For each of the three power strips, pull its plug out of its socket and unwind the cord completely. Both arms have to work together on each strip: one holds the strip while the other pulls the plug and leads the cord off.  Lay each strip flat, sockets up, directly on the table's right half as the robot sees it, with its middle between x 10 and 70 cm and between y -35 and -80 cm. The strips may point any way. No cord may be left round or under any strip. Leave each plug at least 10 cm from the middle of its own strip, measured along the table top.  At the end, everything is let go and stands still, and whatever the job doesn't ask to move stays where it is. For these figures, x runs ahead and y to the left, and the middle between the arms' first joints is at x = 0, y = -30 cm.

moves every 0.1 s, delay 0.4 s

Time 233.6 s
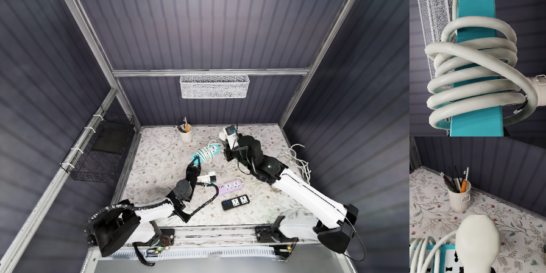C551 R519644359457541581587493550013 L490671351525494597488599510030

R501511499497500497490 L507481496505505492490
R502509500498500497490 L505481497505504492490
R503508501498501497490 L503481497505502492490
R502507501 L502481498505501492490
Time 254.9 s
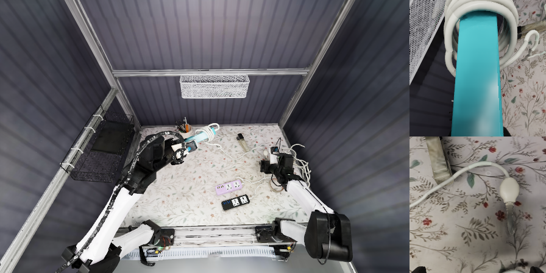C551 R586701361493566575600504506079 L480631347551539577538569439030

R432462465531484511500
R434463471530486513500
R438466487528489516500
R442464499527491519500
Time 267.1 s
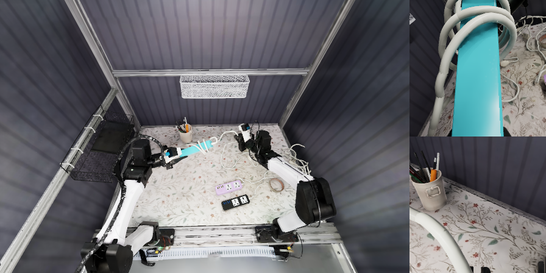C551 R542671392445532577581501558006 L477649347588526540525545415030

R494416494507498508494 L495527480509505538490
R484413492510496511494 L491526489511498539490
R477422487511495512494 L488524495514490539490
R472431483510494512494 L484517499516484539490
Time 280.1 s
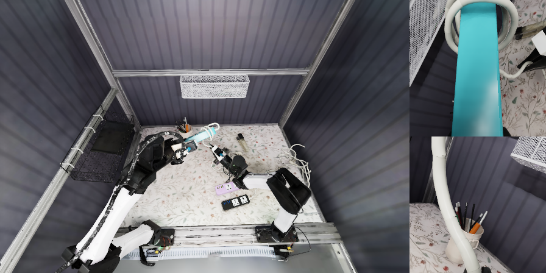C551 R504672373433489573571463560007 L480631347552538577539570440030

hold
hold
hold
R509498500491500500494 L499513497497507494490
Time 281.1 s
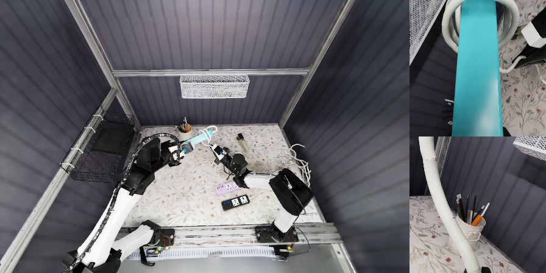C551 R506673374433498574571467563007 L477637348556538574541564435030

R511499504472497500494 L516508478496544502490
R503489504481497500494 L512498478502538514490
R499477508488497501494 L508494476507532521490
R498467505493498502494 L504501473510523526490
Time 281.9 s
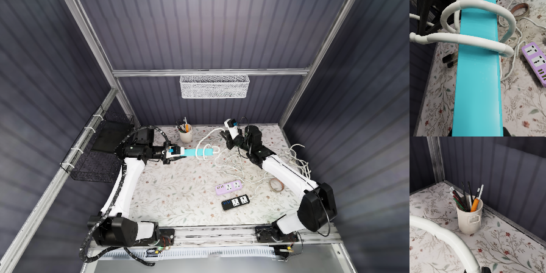C551 R518652382432526569571498571007 L477652347585547525498550413030

R511447481505505509494 L489510489515486534490
R514441477508506511494 L486511493513479531490
R514436474510507512494 L483516498510473529490
R518442476510507511494 L480519502507466525490
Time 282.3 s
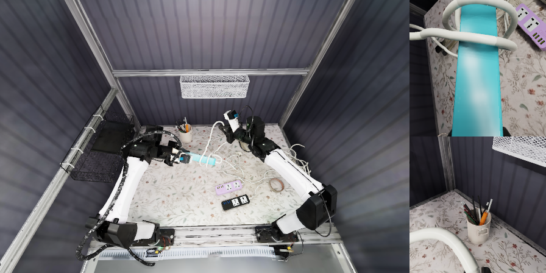C551 R516641380428525564567500575007 L480653344569566530475561425030

R520450478509508510494 L478519504507462522490
R527462483507509508494 L476517503506458517490
R532470484505510507494 L473517502506456514490
R541482484503511505494 L471518502506455508490
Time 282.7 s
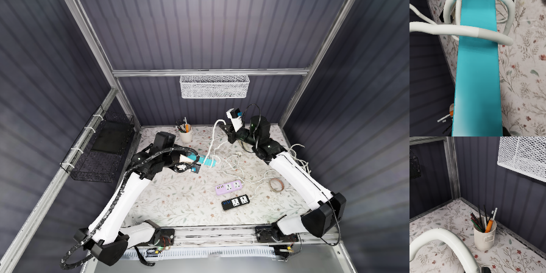C551 R516631374427520565567501575007 L482652341545572553469568434030

R548492485502513504494 L472520503507454505490
R554505485499514501494 L473519502510456500490
R556513484498514500494 L474517501513459497490
R555526485496514498494 L474513501517464492490
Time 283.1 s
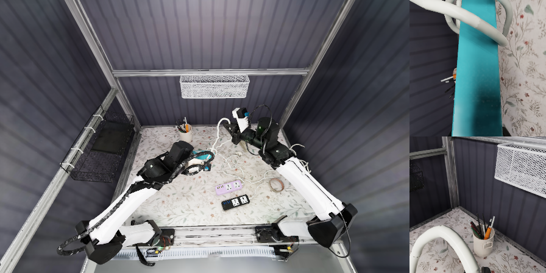C551 R521624368428515568569501572007 L482651343519566572488575435030

R553537485495513496494 L475509502520468488490
R545549490495511495494 L477505502523475484490
R538557495495509495494 L478497501526482479490
R525562504497506496494 L481491502526492474490
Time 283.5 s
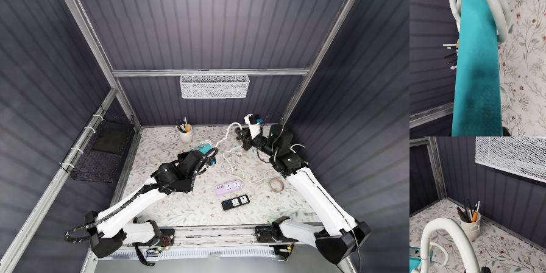C551 R535631364437520575576502564007 L481653344498557582519581444030

R515563511499504497494 L486484504526500470490
R503557519502501498494 L494479506522511466490
R496553526503500499494 L502477507519521463490
R491543532503499499494 L512476505513533464490
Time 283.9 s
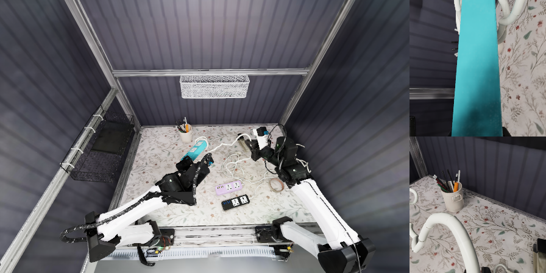C551 R548650362446532578583504556007 L478658343493543590544582464030

R489533534505498500494 L520477501509543466490
R488517536506497500494 L527479497503552472490
R487508537507497501494 L532484492499559477490
R488492540507497501494 L536488486494565485490
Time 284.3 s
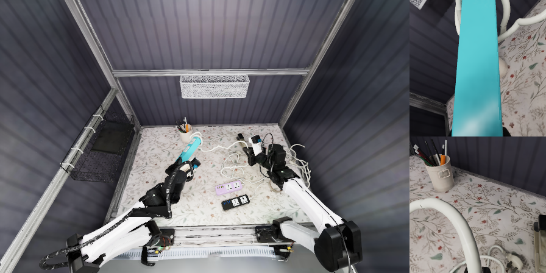C551 R549672368449538577584504554007 L471658344510527596567569474030

R490477544508497502494 L536492481490569491490
R497461541508498502494 L532489477490568499490
R503455536507499502494 L527485474491567506490
R515446523505501502494 L522488470495560514490
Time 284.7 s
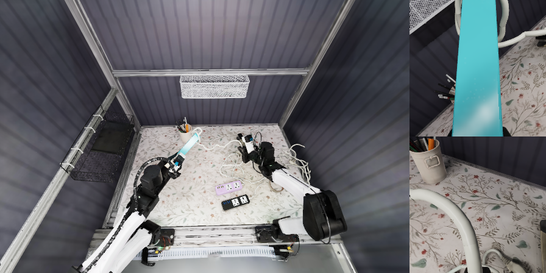C551 R547684379449541575584504555006 L469655347546517587572550452030

R523443514502503502494 L517495464498551518490
R519464504499503501494 L513503462498536513490
R512484497497502501494 L508509465495523507490
R506499493496501500494 L507510469493515502490
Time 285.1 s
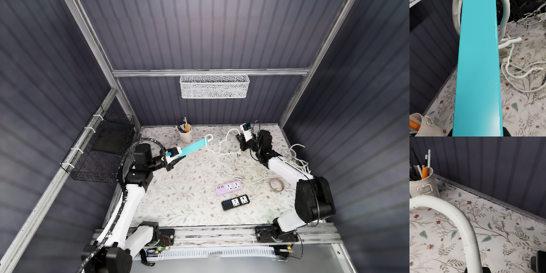C551 R545672394447533578583501556006 L474654350581529551537542417030

R505500493497501500494 L506506476493510498490
R505496495 L506501484495508497490
R505494495 L506498488496506496490
R504493496 L506497490496506495490
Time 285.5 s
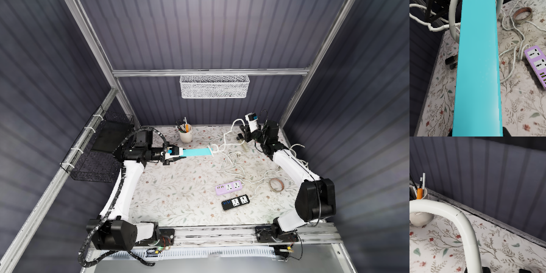C551 R549661398448530580584501555006 L476653346587542526504547412030

R503492497 L506497492496504496490
R502495498 L504497494496503497490
L502498496497501498490
R501502500 L501499498
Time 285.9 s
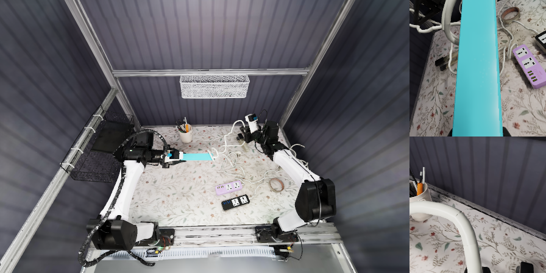C551 R549662397448533579584502555006 L476654342587543522499546411030

R501503500
R501503500
R500502500
R500502500
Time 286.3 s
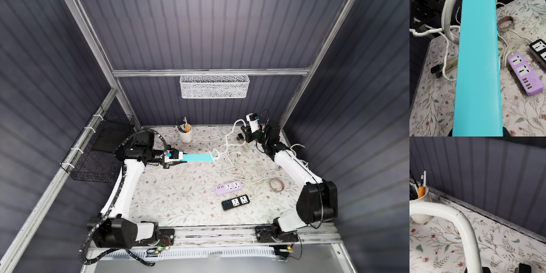C551 R550660396448531579584501554006 L478653341590541518498544410030

R500502500
R500502500
hold
hold
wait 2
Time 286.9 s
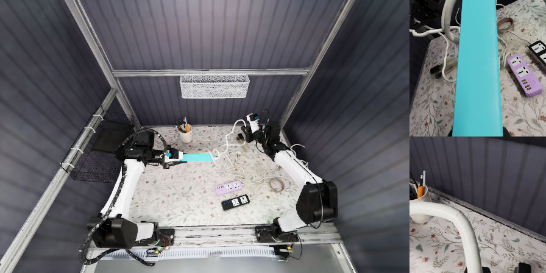C551 R550660396448532579584502554006 L478653341590541517498543410030

R505470501503501502494 L499503499505504511490
R511440502505502503494 L498504499510508522490
R508411502510502506494 L497505500516508532490
R503391502515501508494 L494509500519505538490
R489399496516498510494 L490517499519498542490
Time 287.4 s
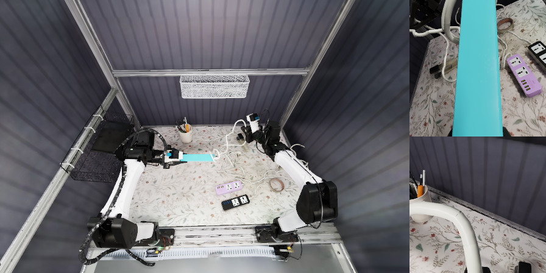C551 R550660396448532579584502554006 L478653341590541517498543410030

R477413494514496511494 L486517503522492545490
R471431488511494511494 L482511507524485544490
R467438484510493510494 L479505511525480542490
R478449476509495509494 L476503516523473538490
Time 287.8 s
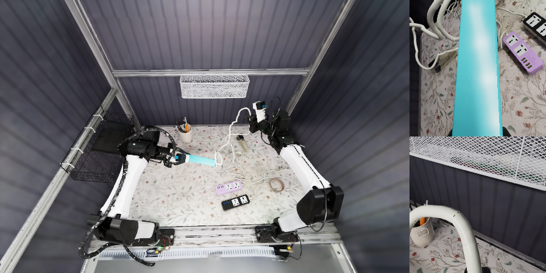C551 R552635398448519583585500553006 L481654340578560518478553418030

R488454469509498508494 L475505519520467535490
R503462464508501506494 L474505520517462529490
R513465460508503505494 L473503520516458524490
R526478464505506503494 L473502520515455517490
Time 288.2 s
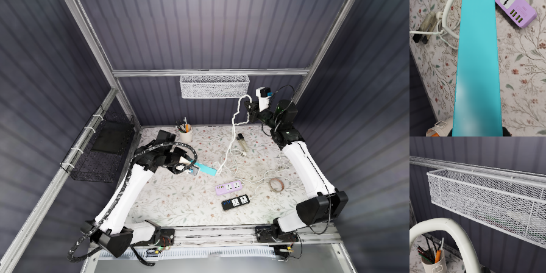C551 R544613394442503581581501558006 L482658337549580534459556428030

R535491470502508502494 L475500518515454511490
R550509478498511499494 L475495514518454503490
R557521482495513498494 L475490512522454497490
R559535485492512496494 L477486511527456490490
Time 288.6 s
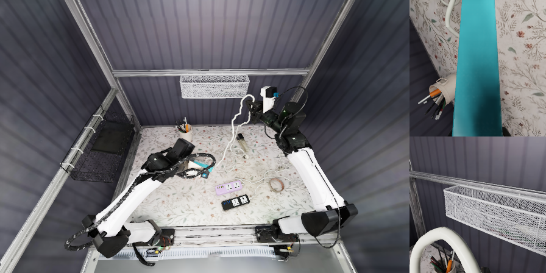C551 R544604383441496581581502559006 L482660338518582554465557426030

R557548487488510494494 L480486513532458484490
R552564492484508493494 L483484513537464478490
R547574496482507492494 L484476513542469473490
R533585501482504492494 L485469513543477467490
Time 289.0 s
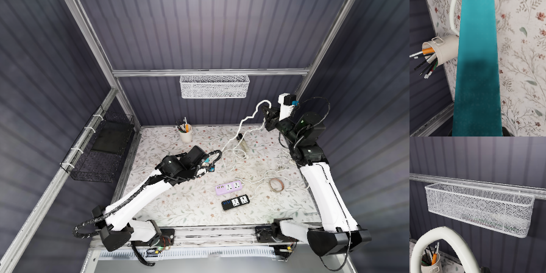C551 R562607375453497588588503547006 L479661341494575566494565425030

R523592505482501492494 L490462514544484462490
R507596512485498493494 L496461514540495457490
R498593519489496493494 L501459514536503455490
R490584531494495494494 L505459513529514455490
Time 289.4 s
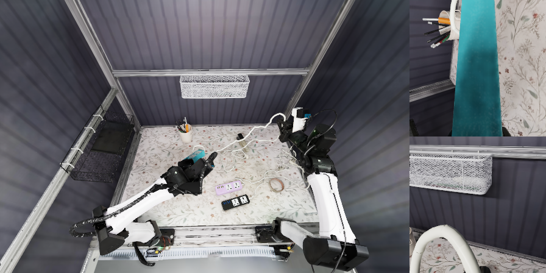C551 R583626373468513594595504532006 L477664341485560579524580444030

R485575539498495494494 L508459513523523455490
R480555545502494495494 L511460509516533459490
R479539548504495495494 L516461504511542462490
R485517546506496496494 L522463499505550470490
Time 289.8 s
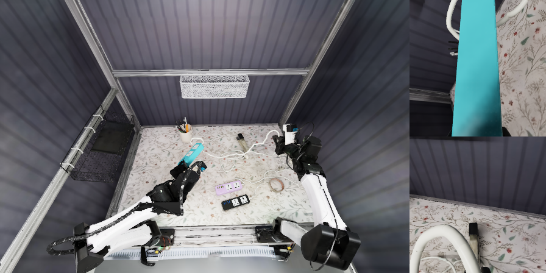C551 R587658375470532590595506529006 L474663341502538592553578466030

R490503542507497497494 L526468493501556476490
R503478532508500497494 L530472487498560485490
R512464523509502498494 L528471483497561491490
R521446514509503499494 L524469481499552498490
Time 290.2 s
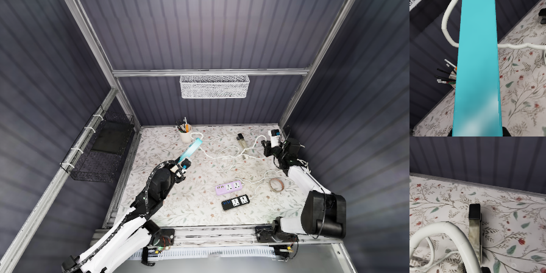C551 R582681387467539586594507533006 L470660345536525590571555456030

R529435509509505500494 L518476478501542504490
R535415504512506502494 L511484477504523509490
R535399501516506503494 L505495483503508512490
R534390499518505504494 L501506489502494515490
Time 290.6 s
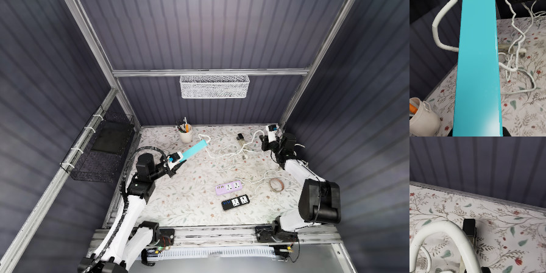C551 R582677395468534588594503533006 L474659347576526560550536421030

R534389499519505505494 L498507495503486517490
R534391499518505506494 L494503501505481518490
R535392500518505506494 L489505506505477519490
R534403503516505507494 L487508511503475518490
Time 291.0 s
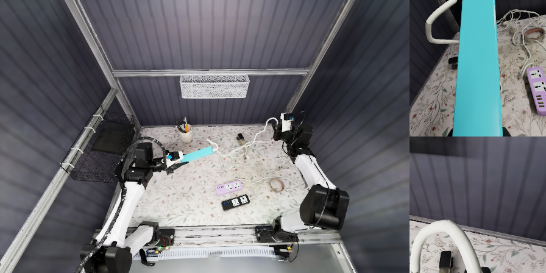C551 R595651398476520595597500524006 L478656341586532538527535410030

R533419507513504507494 L485508513503475517490
R529442510508503508494 L484505514503476515490
R526454511506503508494 L483502514504477513490
R517477510502502506494 L483498514505482509490
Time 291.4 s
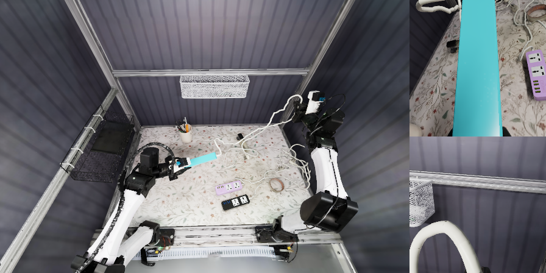C551 R608611396483494598598497517006 L481659336577545546529541413030

R511494508499501505494 L484495513505486506490
R508506508497501504494 L485493512505489504490
R507509509497501503494 L488492511504491503490
R507507508497501503494 L490492510505493502490
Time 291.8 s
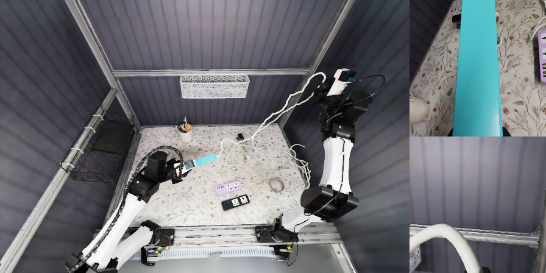C551 R616587396487478597599498513006 L481663336563554555535544417030

R506507508498501502494 L491491509505494502490
R506506507498501502494 L493490508505495501490
R504503504 L496490506504497500490
R502500501 L498491505504498499490
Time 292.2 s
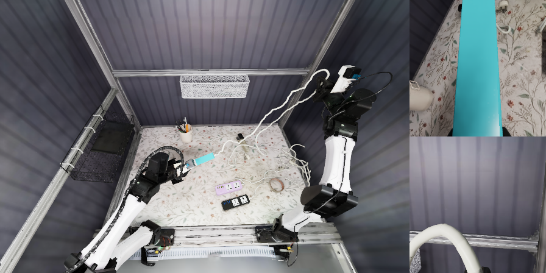C551 R617585397488478597599500513006 L479664337558556559538545419030

R501497499 L500492503503499499490
R500496498 L501494502
R500497498 L501495501
R499497499 L502496501
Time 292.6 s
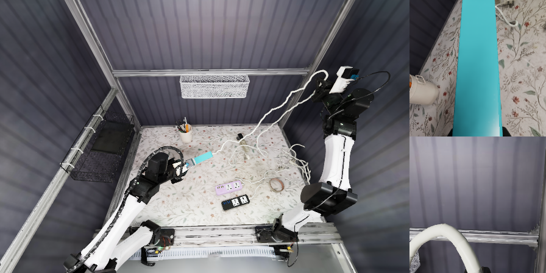C551 R618588399488480597599503513006 L477663339554556562540548422030

L502497500
R499498499 L502498500
hold
hold
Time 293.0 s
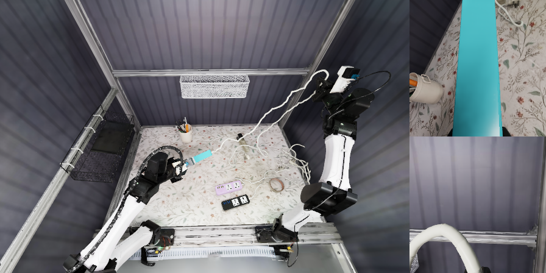C551 R618587399489480597599503512006 L477662339553555564541549423030

hold
hold
hold
hold
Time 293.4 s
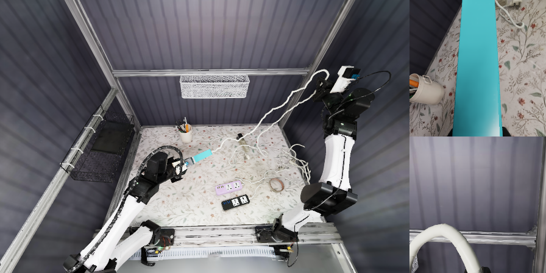C551 R619587399489480597599503512006 L477661340553555565542549424030

R499503499499500499494 L510510505502503501490
R499507499 L520519511505506502490
R499513499497500499494 L533534519508509504490
R500518498495500499494 L540548524510511507490
R499521496494500499494 L545555529513513508490
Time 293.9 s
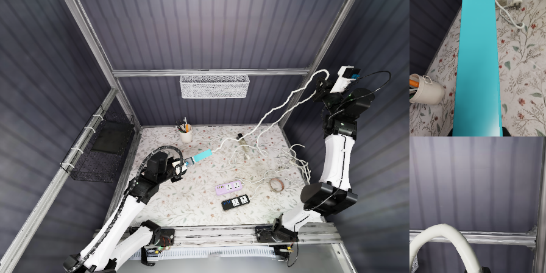C551 R619587399489480597599503512006 L477661340553554565542550424030

R498520493494500498494 L548552532517513508490
R496519491494500497494 L550549534520514507490
R496519491494499497494 L551546534521514506490
R496520491494499498494 L548547531520513505490
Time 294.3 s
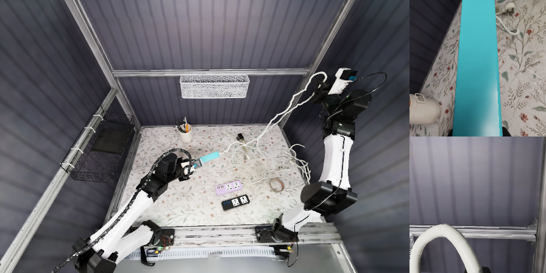C551 R619591400490483598599504511006 L488671344559552562533554423030

R496521492494499498494 L545548527519511504490
R495519493495498498494 L536548519515508502490
R494515494496498498494 L529548513512505501490
R494511493497498498494 L521543508508502500490
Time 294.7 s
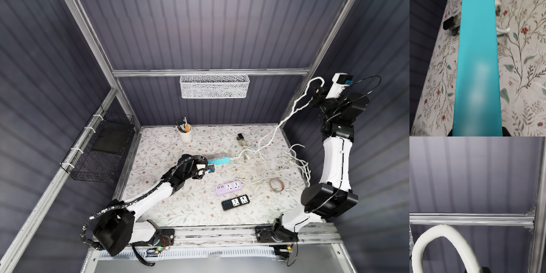C551 R620597399491488599599504510006 L504690353564550559517565426030

R494509493497498498494 L516541505506501501490
R494505492498498498494 L506533502503500503490
R494503493499498498494 L499525500501499504490
R494501492 L497513499501499503490
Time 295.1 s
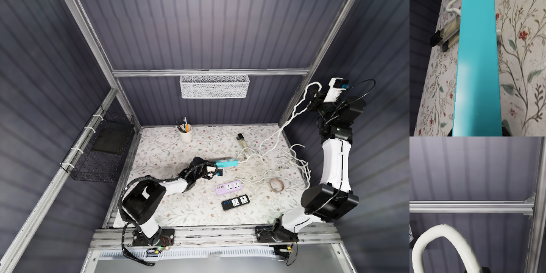C551 R620602399491493599599504509006 L516705360568544558509574433030

R494500492 L497509498
R494499493 L497511497
R494499493 L497512496499500503490
R495499495 L497513496499500503490
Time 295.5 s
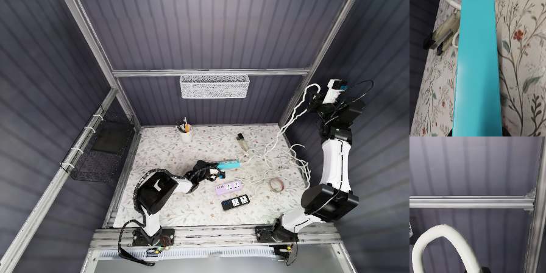C551 R620604399491495599599504509006 L520712361569542559509576435030

R496500497 L497513495498500503490
R498501499 L497512495498500503490
L497510496498500502490
L498506498
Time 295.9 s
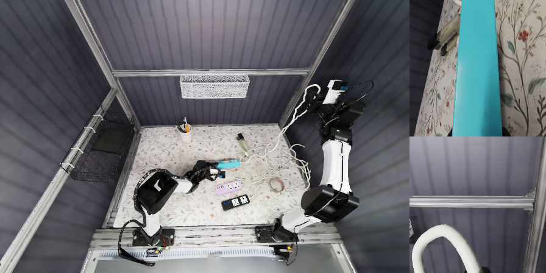C551 R620604398491495599599503510006 L520711362569541560510577437030

L499503499
hold
hold
hold
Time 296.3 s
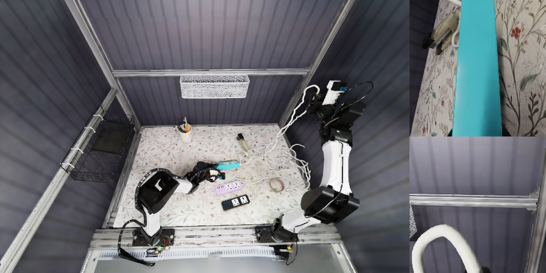C551 R619604397489495599599502511006 L519714361568542560508577436030

R500504500497500497494 L499506500
R500509500495499494494 L499511500
R500516501491498490494 L499517500
R500519502488497487494 L500518500
R500524506486496484494 L500514501
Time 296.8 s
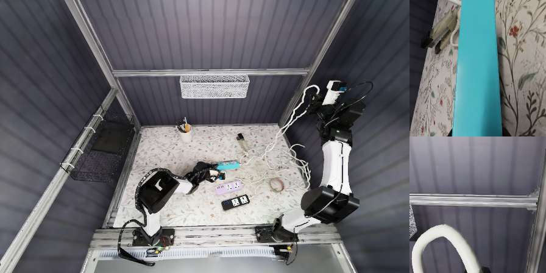C551 R619605397489495599599502511006 L519714361568543560508576436030

R501534511483495482494 L500510501
R502550518478495480494 L500507501
R502562520475494479494 L501505502
R499576521471494477494 L501503502
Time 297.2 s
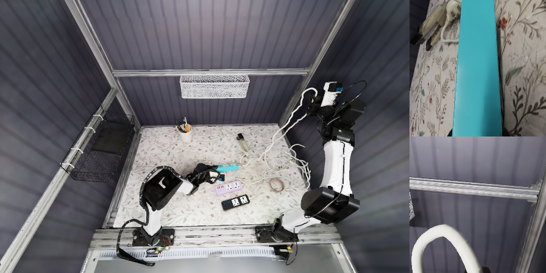C551 R618607396488503599599494512006 L519720360567544559507576435030

R495586520468493475494 L500503501
R492594520466493473494 L500503500
R492597518465493471494 L499503500
R494597515464493470494 L499503500
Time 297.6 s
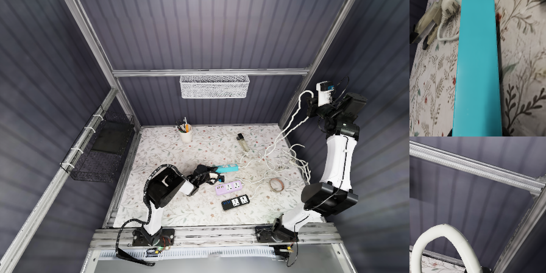C551 R619614399487520597595475518006 L519722361568543559508576436030

R495595514464493469494 L499503500
R497593512466493469494 L499503500
R497593510466493470494 L499503500
R498592508470495474494 L499503500
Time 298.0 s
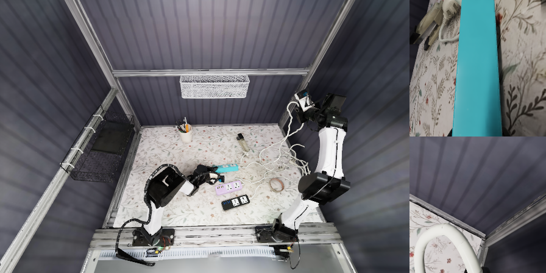C551 R616635405491549587584457533006 L519722361568543560508577436030

R500588508474496478494 L499503499
R500585506481497485494 L499503499
R501583508487498490494 L499503499
R500582511492499495494 L499503499
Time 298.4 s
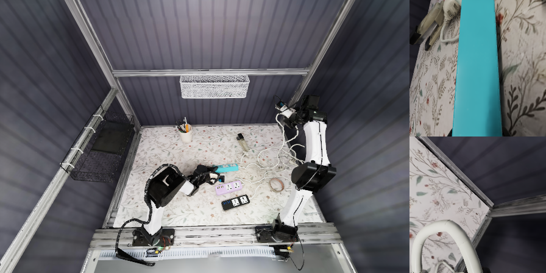C551 R613659411504572569566446553006 L519722361568542560508577437030

R498574514496499497494 L499502499
R496563517500499498514 L499503499
R494560517500499499509 L499503499
R494555514499499500507 L499503499
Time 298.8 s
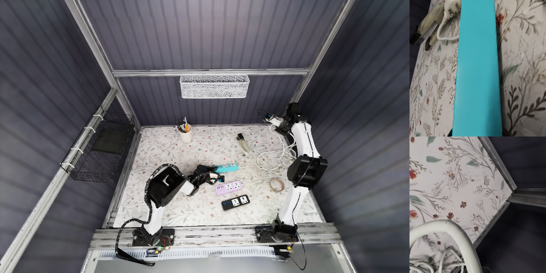C551 R613682411514582555556448564006 L519722361568542560509577437030

R494550510 L499502499
R495542506 L499502499
R494538504 L499502499
R494539503496499501514 L499502499
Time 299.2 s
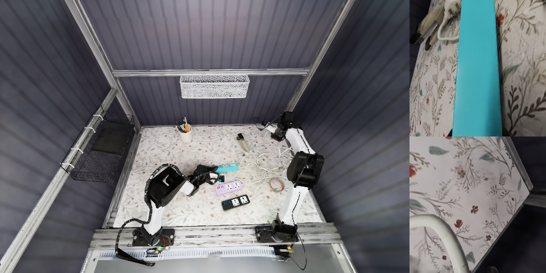C551 R613697414516582555555446564016 L519722361568542560509577437030

R494543501495499501514 L499502499
R493545499495499501508 L499502499
R493546498494499501500 L499502499
R493542498494499501500 L499502499
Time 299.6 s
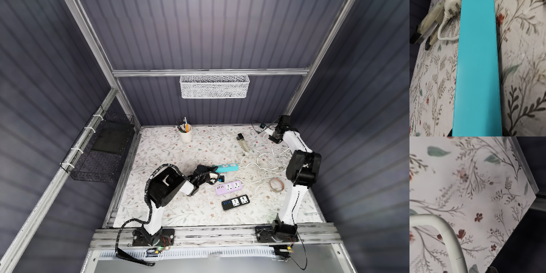C551 R614703416516581557555445563019 L519722361568542560509577437030

R494538499495499501500 L500502499
R493534498495499501500 L500502499
R493532497494499502500 L500502499
R493530497494499502500 L499502499
